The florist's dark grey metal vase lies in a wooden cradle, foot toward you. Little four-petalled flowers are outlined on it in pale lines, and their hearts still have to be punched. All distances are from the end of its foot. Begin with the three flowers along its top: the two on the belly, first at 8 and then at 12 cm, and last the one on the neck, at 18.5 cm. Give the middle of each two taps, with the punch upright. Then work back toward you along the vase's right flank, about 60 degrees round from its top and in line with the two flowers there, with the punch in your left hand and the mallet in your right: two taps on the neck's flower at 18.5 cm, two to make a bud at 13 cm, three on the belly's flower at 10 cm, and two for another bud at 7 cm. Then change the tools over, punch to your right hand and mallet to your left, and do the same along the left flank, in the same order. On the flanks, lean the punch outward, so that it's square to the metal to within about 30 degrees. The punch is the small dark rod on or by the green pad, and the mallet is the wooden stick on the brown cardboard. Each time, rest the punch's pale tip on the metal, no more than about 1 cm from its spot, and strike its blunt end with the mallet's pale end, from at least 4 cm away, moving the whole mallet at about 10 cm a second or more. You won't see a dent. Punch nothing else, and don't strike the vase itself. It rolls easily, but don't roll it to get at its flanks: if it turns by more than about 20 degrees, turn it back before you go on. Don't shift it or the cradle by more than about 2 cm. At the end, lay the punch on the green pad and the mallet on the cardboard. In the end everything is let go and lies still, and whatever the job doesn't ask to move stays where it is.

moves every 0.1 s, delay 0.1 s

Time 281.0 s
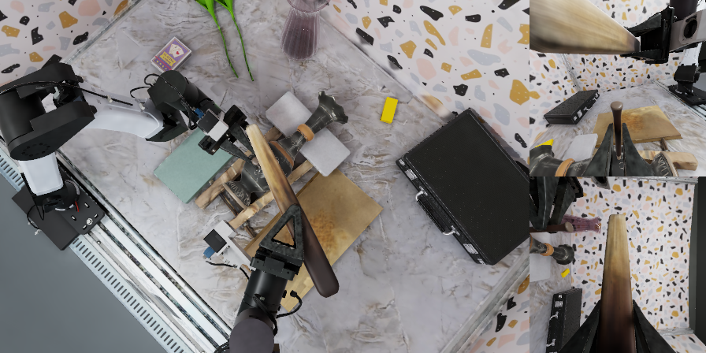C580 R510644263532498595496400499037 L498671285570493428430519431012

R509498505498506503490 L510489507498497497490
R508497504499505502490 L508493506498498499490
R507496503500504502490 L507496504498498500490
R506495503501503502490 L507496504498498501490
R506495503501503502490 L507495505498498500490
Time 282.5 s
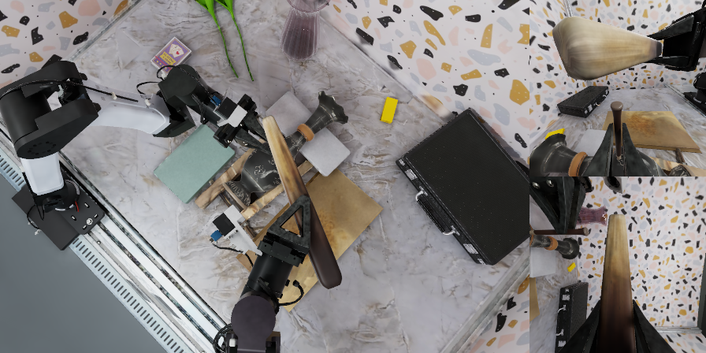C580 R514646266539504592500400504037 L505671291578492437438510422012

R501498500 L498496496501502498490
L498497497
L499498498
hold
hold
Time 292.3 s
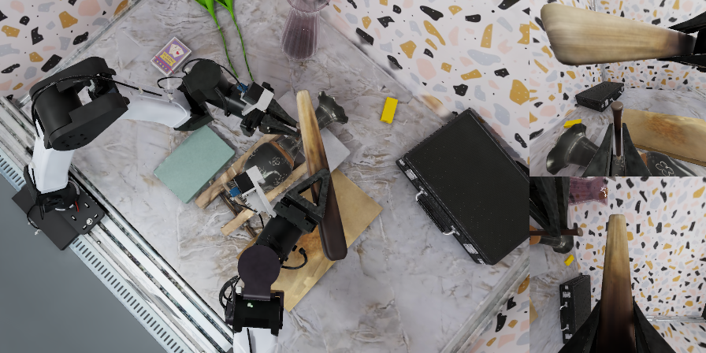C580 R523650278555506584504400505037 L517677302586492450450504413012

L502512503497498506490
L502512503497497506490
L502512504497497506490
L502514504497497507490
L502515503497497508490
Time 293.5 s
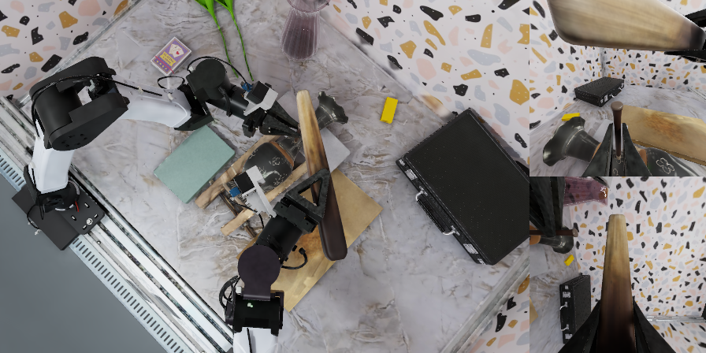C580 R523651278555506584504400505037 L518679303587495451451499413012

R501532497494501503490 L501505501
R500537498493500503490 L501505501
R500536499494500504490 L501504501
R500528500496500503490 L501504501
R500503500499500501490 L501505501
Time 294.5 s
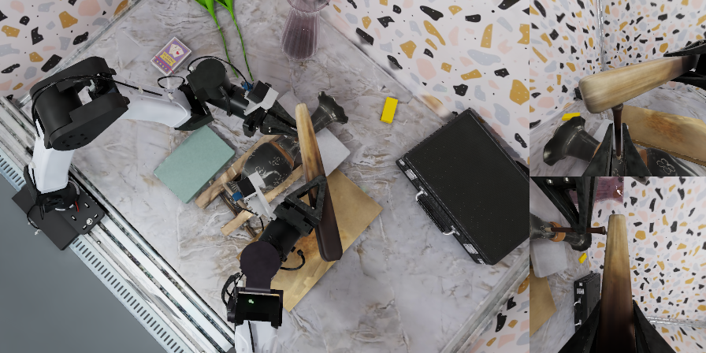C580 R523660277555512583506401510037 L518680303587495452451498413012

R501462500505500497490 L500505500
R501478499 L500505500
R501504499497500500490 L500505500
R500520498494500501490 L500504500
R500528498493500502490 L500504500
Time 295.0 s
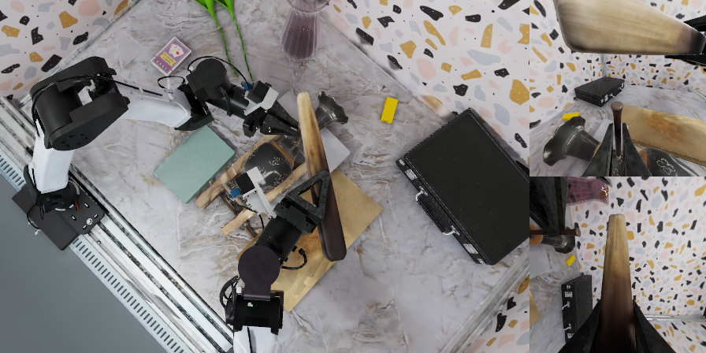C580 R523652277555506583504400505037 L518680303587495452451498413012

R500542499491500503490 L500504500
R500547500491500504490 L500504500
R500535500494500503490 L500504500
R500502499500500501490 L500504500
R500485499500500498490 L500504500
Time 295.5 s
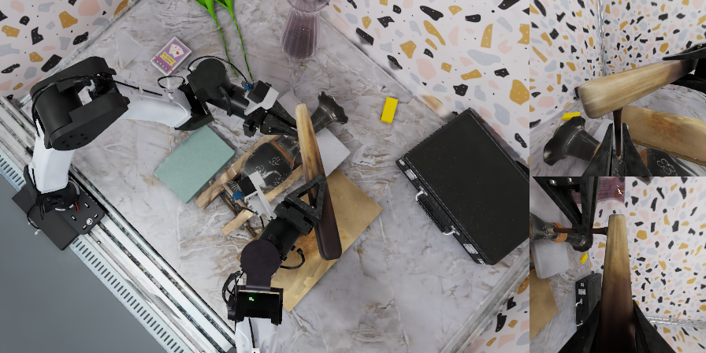C580 R523663277555513583508401511037 L518680303587496452452498413012

R500476498501500497490 L499504500
R500461499504500496490 L498496498501501498490
R500447500507500495490 L497489497503502494490
R501450501507500496490 L495480494505503489490
R501462500504500497490 L493471493507504485490
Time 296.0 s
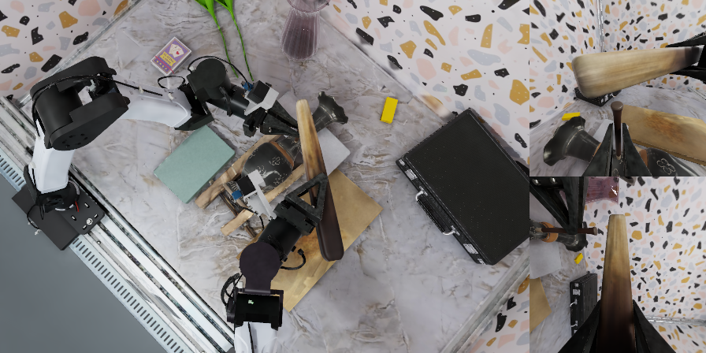C580 R523656277555509583505400508037 L518680303587495451451498413012

R504482493503503505490 L495470493507503486490
R507497486503506511490 L498470493507502487490
R510505481505509517490 L507471493507499490490
R511509477507511520490 L516473494508497493490
R512517475508512522490 L525476493509495498490
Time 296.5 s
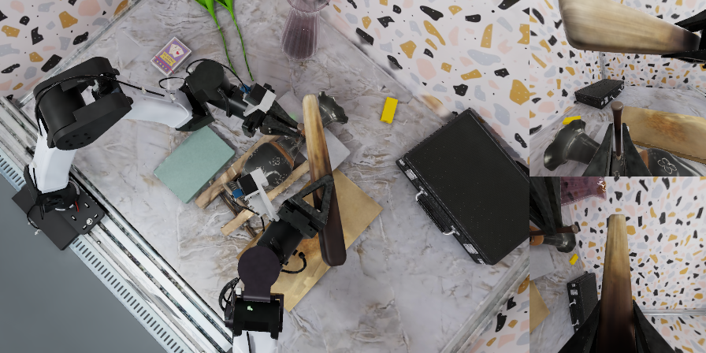C580 R525652275558509581514401500037 L518679303587494450451503413012

R512523473508513523490 L531478492510493501490
R512526473509514522490 L531482491512492505490
R512525473510514522490 L530483491514491507490
R512523474511515520490 L525482491516491509490
R511521474511515519490 L521478490518492509490
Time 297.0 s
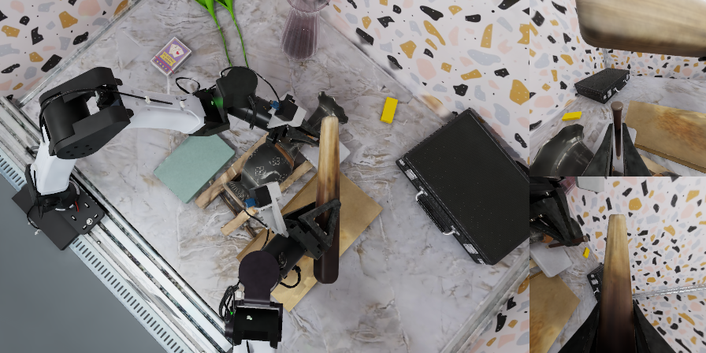C580 R528662266566517573538409487037 L530685299589511457456505410012

R511520475511515517490 L514475488520494509490
R510519476511514516490 L509470488521495508490
R508513482508511511490 L505466493517497503490
R507511484507510509490 L502464494516498502490
R506510485506510508490 L500464495514499501490
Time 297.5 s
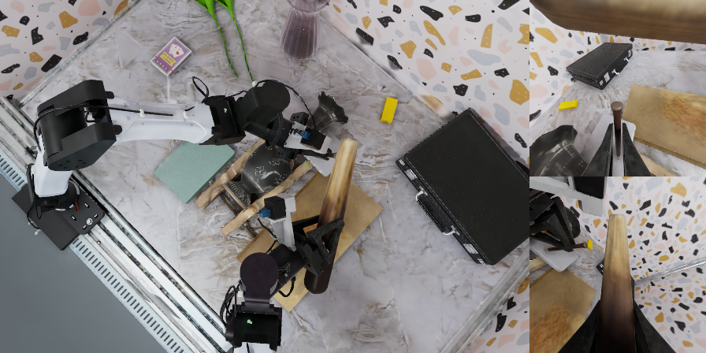C580 R531669260573522565551420470037 L534692294585539465458513410012

R506512485505509507490 L499465494513499501490
R505510487503507505490 L500464495510500498490
R503510489502506504490 L500464495509500498490
R503510491501506504490 L499464495509500498490
R503510492501506503490 L498465495509500498490
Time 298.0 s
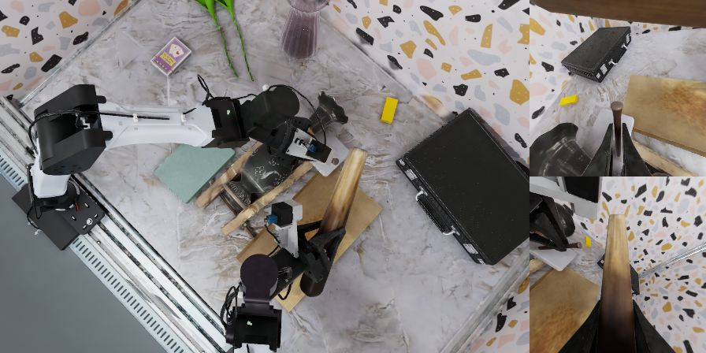C580 R532672257575523562555426460037 L532693293580552470455519413012

R502513492501506503490 L497466494509500499490
R502514491500506503490 L498466494508500498490
R502510492500505502490 L500464496506500496490
R503505494500505501490 L501463497504500494490
R503504494499504500490 L503461498503500493490
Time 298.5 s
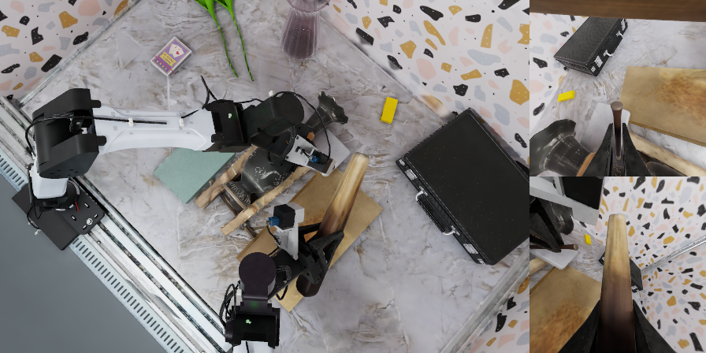C580 R532675255577524560556429456037 L530696291575561474453522415012

R503504495499503500490 L507456499502500490490
R502503495499503500490 L507456498502500489490
R502503495498503500490 L508456498501500489490
R502503496 L508457498501500489490
R501503496 L508463498501500490490
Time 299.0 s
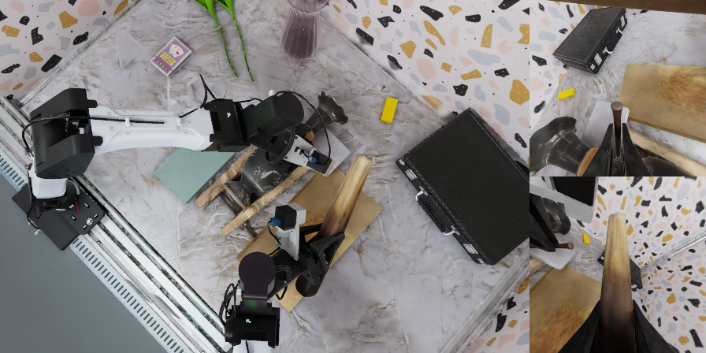C580 R533675255578523558555430454037 L529693291575562475453523415012

R501503497 L507473498501500492490
R500503498 L506485500500500495490
L504497500
L502503500
L501504500
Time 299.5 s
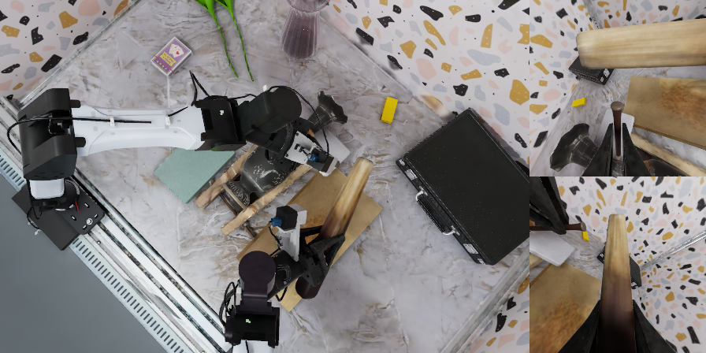C580 R533676254579525556554429455037 L531684291579556476454528416012

L501504500
L501505500
R500498501 L500505500
R500498501 L500505500
R500498501 L500506500
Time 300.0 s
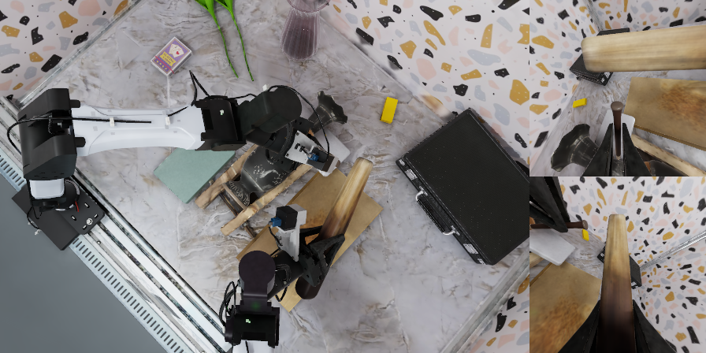C580 R533676254579525556554429456037 L531684291580555476455528415012

R500498501 L500506500
L500505500
L500505500
L500505500
L500505500
L500505500
L499503500
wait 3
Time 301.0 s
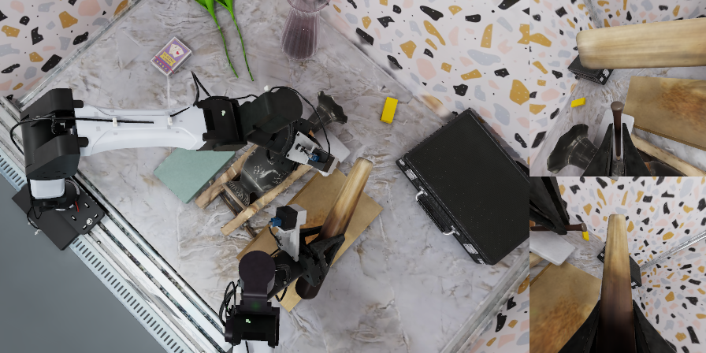C580 R533676254579525556554429456037 L531685291579556476454527415012

L498502500500499501490
L496505501501499503490
L495507502501498504490
L493510505501497505490
L492511506502496506490
L492512508503496506490
L491513508503495507490
L491513508503495507490
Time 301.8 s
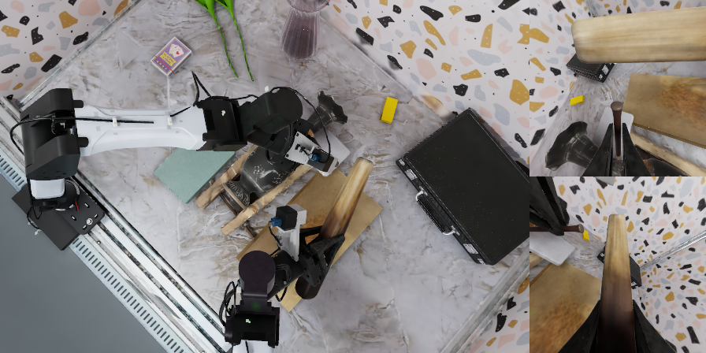C580 R533676254579525556554429456037 L531686291578558477455527415012

L491513508504496507490
L491513508504496507490
L491512508504496507490
L491512508504496507490
L490513509504496507490
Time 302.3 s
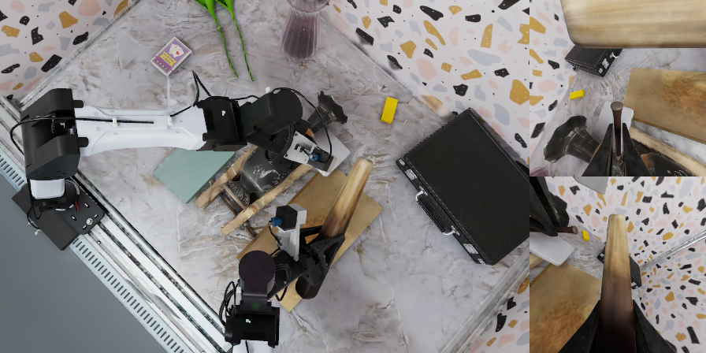C580 R533676254579525556554429455037 L529688293576561480456526414012

L488515510504495508490
L487517511505495509490
L485519511505495510490
L500500500500500500490
hold
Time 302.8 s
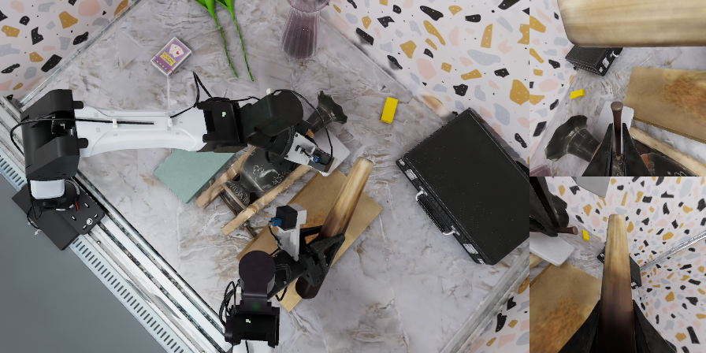C580 R533676254579525556554429455037 L529689293576562481457527414012

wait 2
L499501502
L499501502
R492510508499498501490 L499502502501499501490
R484520516498496502490 L498503503
R483522517498496502490 L498503503
R481529518496496503490 L498503503
R481530518497497503490 L498503503
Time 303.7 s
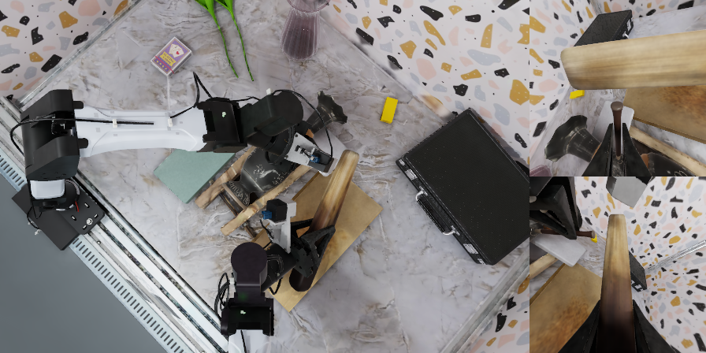C580 R529681258576527559557428460037 L529689293576562481456527414012

R485524516499498503490 L498503503
R500506501501501501490 L498503503501499502490
R510493488501501500490 L497504503
R514487483501502499490 L497504502
R521482476501504498490 L497504502
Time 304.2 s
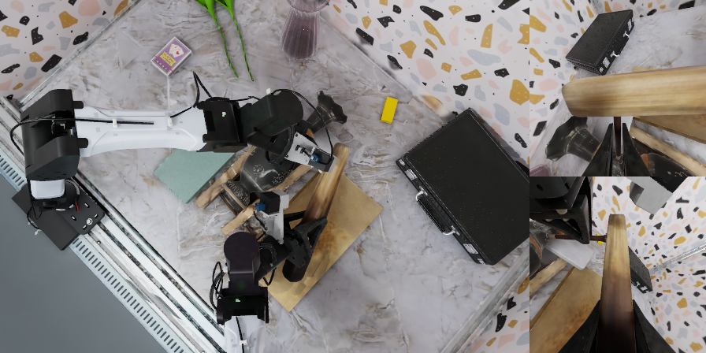C580 R526681262575526560558431458037 L529689293576562481457527414012

R525485471499505497490 L498503502
R520496475495504497490 L498504502
R511506483493501498490 L497504502
R503515491492499499490 L498504502
R491529501490497501490 L498504502
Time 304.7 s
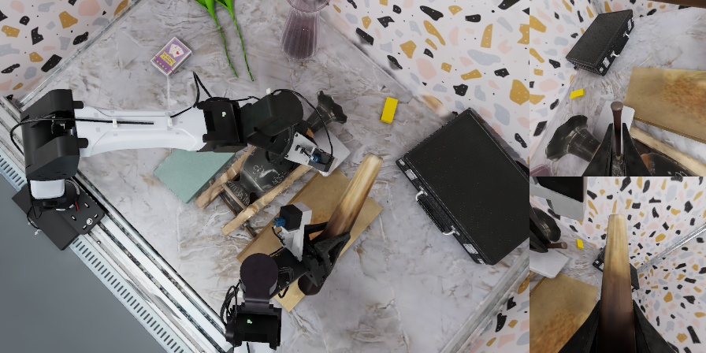C580 R534671255580519557553432449037 L529689293576562481457527414012

R482538509490495502490 L498503502
R477543515489495503490 L498503501
R476545518491495503490 L498503501
R478538519494496504490 L498503501
R485526514497498503490 L498503501
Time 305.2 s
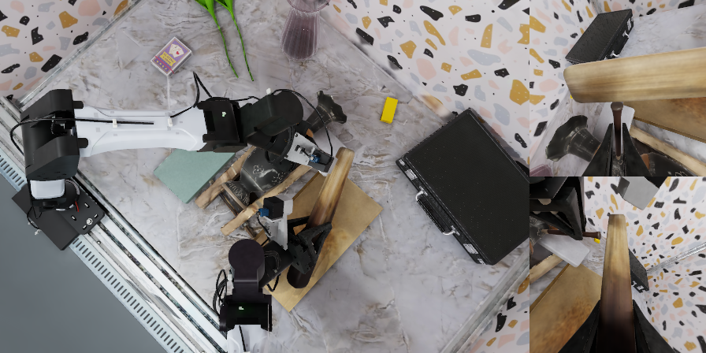C580 R527682260575528560558428461037 L529689293576562481456528414012

R500505500501501501490 L498503501
R509493488500501500490 L498503501
R513488483501501499490 L498503500
R521482476501503498490 L502497497499501498490
R526485471499505497490 L505492493497503496490
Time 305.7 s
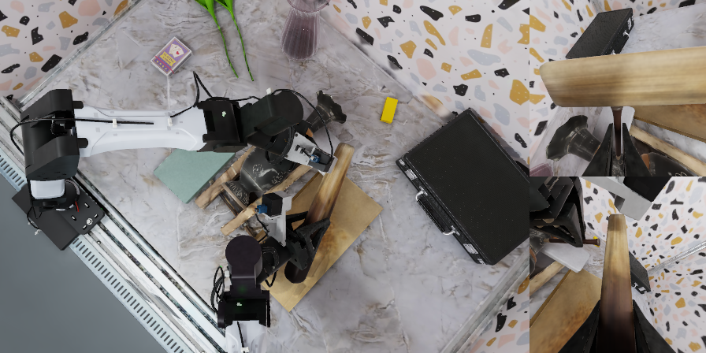C580 R528678261576525560558431456037 L529689293576563482457528414012

R519496477496504498490 L505492493497503495490
R510505484494501499490 L509485489496505492490
R504513490493499500490 L513477484494508488490
R503515491492499500490 L515474482493509486490
R503513491493499500490 L516472481493509485490
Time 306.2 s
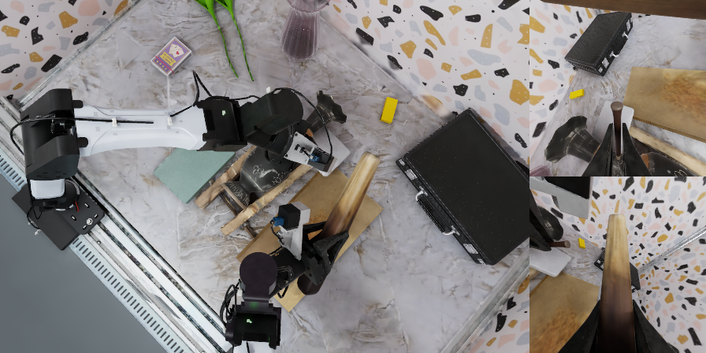C580 R534671255579521558554432450037 L529688293576562479455527415012

R500506483492500504490 L513473478494508488490
R497500476490500509490 L510476475493508491490
R497501479491501509490 L509478478494507492490
R494503482491502510490 L504479474494506496490
R491512484488502511490 L501479470494505499490
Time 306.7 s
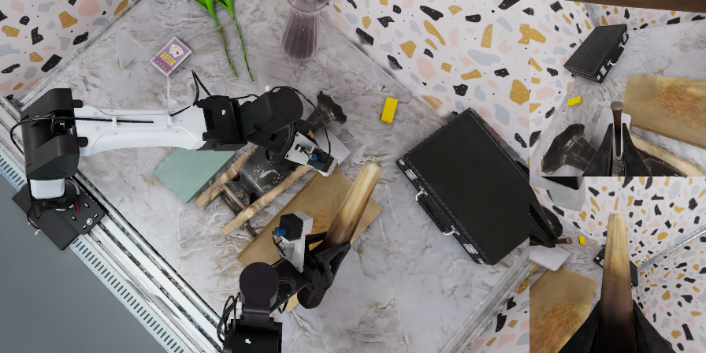C580 R533666250578526557557433452037 L530686290577558474453524415012

R489517482486503511490 L499479467494505500490
R490514484489502509490 L501477469494505498490
R491513487491502507490 L500477476496503499490
R493514488492503505490 L500476482497502498490
R493512490493503504490 L500475484498501498490
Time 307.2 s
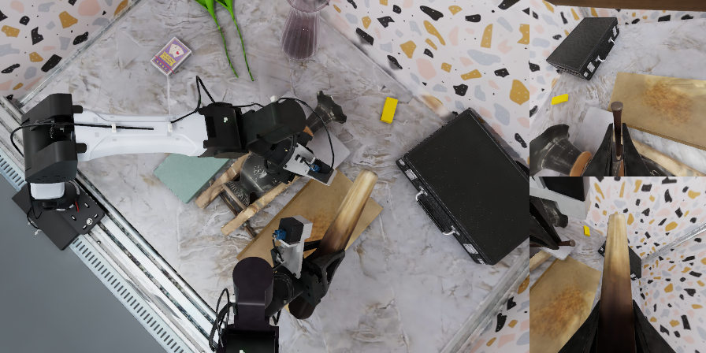C580 R530667247576538553563436456037 L528688284571564470450516415012

R493510492494503504490 L500476483498501498490
R495508491494504503490 L499475483498501498490
R496508491494504502490 L500474484499501497490
R497509491494504501490 L500475485498501497490
R500510492494504500490 L500475485498501496490
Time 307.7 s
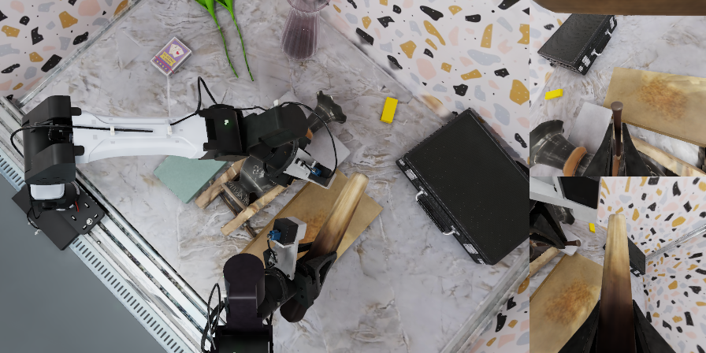C580 R527668246573543552567438458037 L526690283568568471450513414012

R502509492494504499490 L500475485498501496490
R503508493495504498490 L501475485498502496490
R503507494495503498490 L501474486497502496490
R503507495495503498490 L501474486497502495490
R503506495496503498490 L501475486497502495490
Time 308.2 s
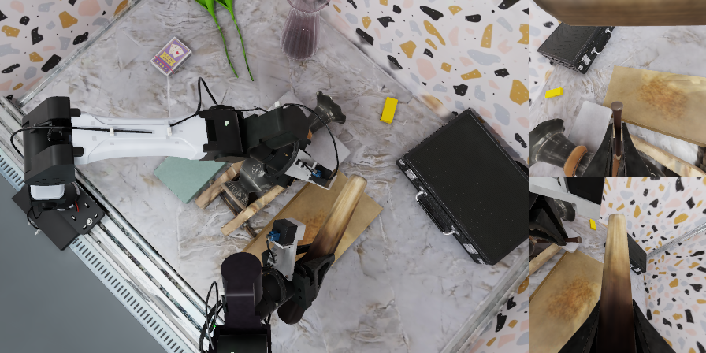C580 R526669245574545550567438458037 L525690283567569472451513414012

R502504496497502499490 L502476487497502494490
R502501498 L503479490498502494490
L504485495499502495490
L504493499499501496490
L504498501
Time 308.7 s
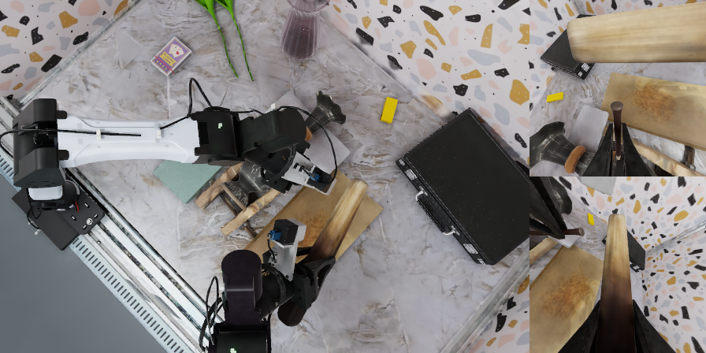C580 R527670244575546547565436459037 L525684279568567470450512414012

L504499501
L503500502
L501502501
L500503501
L499504500
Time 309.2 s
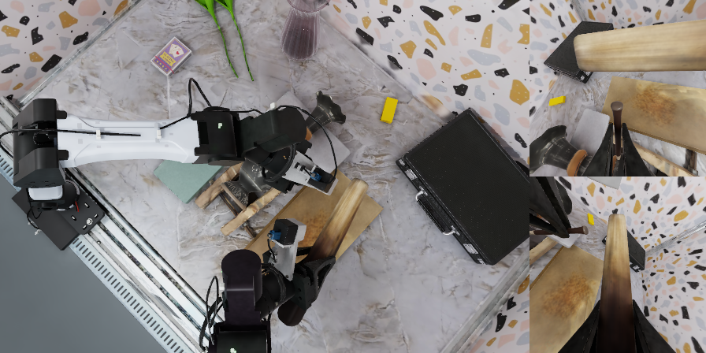C580 R527670244575546547565436459037 L526682279570564469450513414012

L499504501
L499504500
L499503500
L499503500
L499503501
L499503501
L499502500
L500502500
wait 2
L498504501501500502490
L496507501501499504490
L494509502501499505490
L494508502501499505490
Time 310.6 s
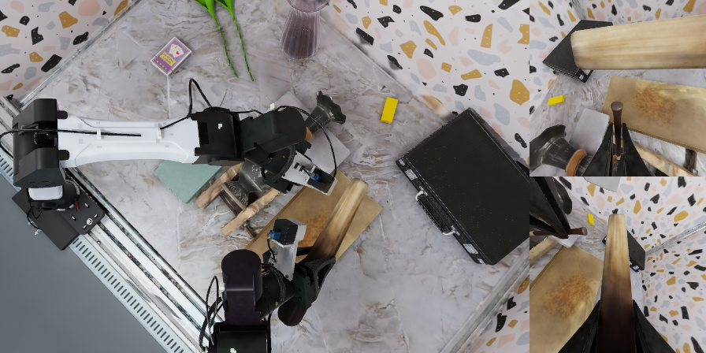C580 R527670244575546547565436459037 L526683279569565469450513414012

L494509504502498505490
L494509505503497505490
L493510507504497506490
L494509507503497505490
L494509507503497505490
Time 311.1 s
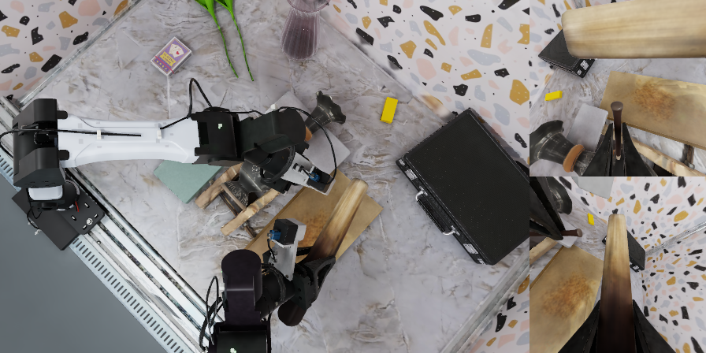C580 R527670244575546547565436459037 L524685279567568470451511414012

L494508507504497505490
L493509507504497505490
L493510508504497505490
L492510508504497506490
L491511509505497507490
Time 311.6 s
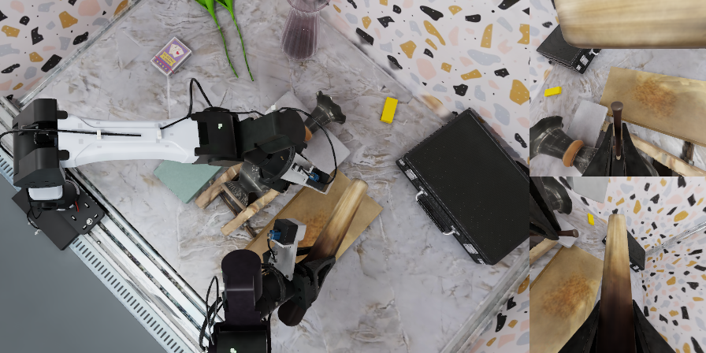C580 R527670244575546547565436459037 L523686280566570472452511413012

L489513509505497508490
L500500500500500500490
L500500500
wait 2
R492512504499498500490 L499502502501499501490
R484524508498496501490 L498503503
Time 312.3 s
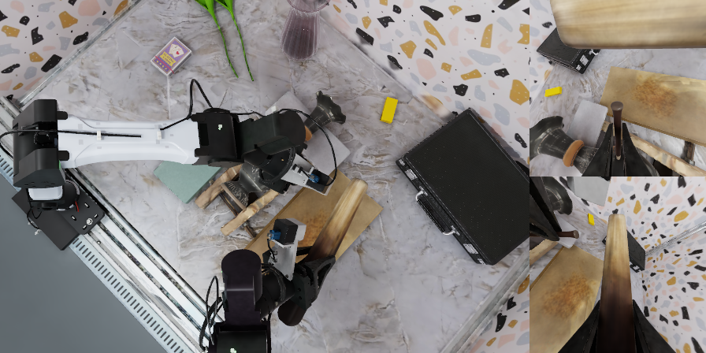C580 R527670244575546548565436459037 L523687280566570473451512413012

R484526507498496501490 L497503503502499502490
R481532508497496501490 L498503503
R480535509497496501490 L498503503
R483529508498497501490 L497503503
R499510495500501500490 L497503503
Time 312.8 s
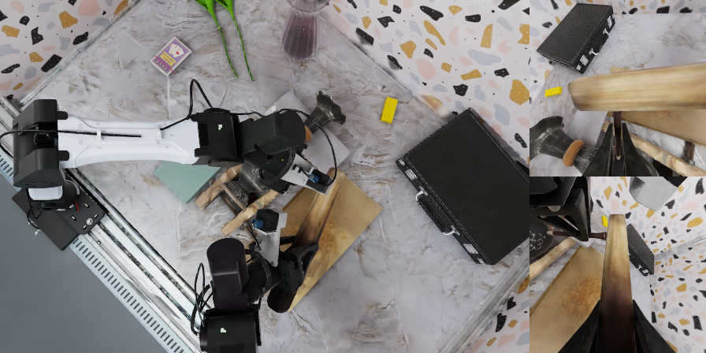C580 R520678250572547551568436465037 L523687280566570473452512413012

R511495484500502501490 L497504503
R515489480499503501490 L497504503
R522481474500505499490 L497504503
R524478472498506498490 L497504503
R519484477497504498490 L497503503
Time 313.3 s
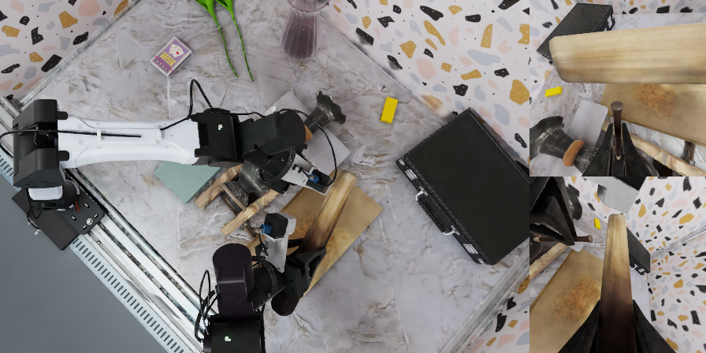C580 R524673247574545550566438458037 L523687280566570473451512413012

R510492485496502499490 L497504502
R503499492496500500490 L497503502
R492513501495497501490 L497503502
R483524508495495501490 L497503502
R479531512495494501490 L497503502
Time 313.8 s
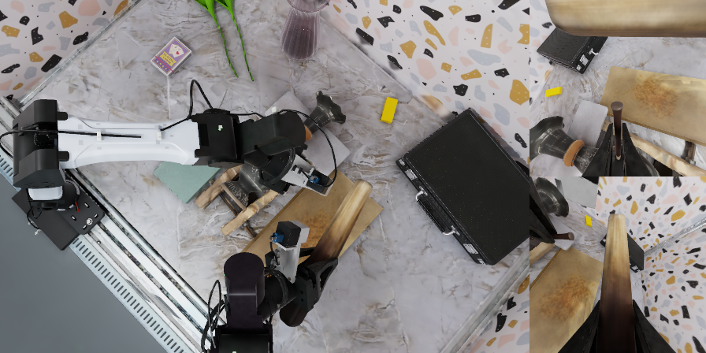C580 R527670244575545548565437458037 L523687280566571473451513414012

R475536514496494502490 L497503502
R475537513497495502490 L497503502
R482530508498497502490 L497503502
R499510495500501501490 L497503502
R510495485500502501490 L498503501
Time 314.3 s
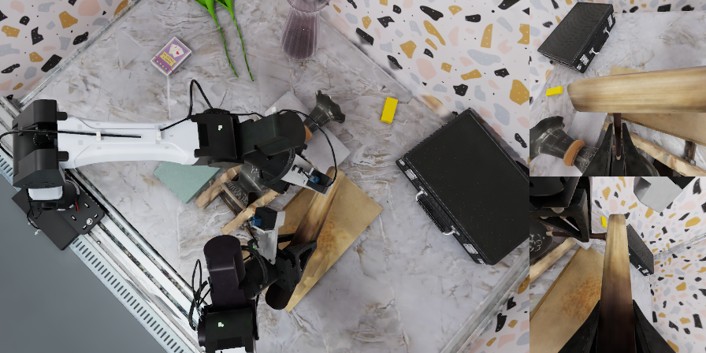C580 R520678250573546551567435463037 L523687280566571474452513413012

R515489480499503501490 L498503501
R521481475500505499490 L502498497498501499490
R525478472498506498490 L506493494496502496490
R518485478497504498490 L506493494496502496490
R504491480496505502490 L509487489495505493490
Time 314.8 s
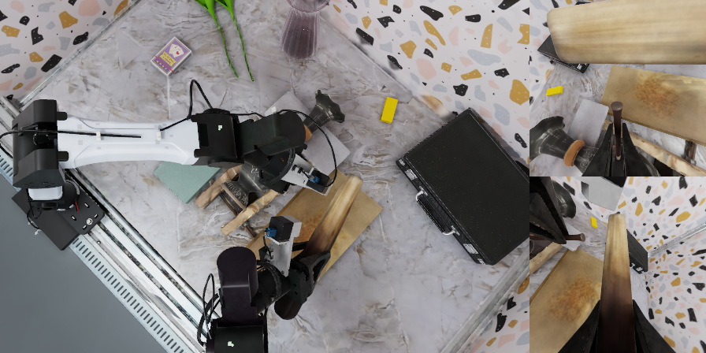C580 R526671245575544549565438457037 L523687280566571474452513413012

R490497481494507506490 L512481484493508489490
R479503479495511507490 L507482478494512489490
R475509475495515506490 L503482473496516488490
R485513474494514503490 L503481476497514489490
R490513470494515498490 L500482475497514490490
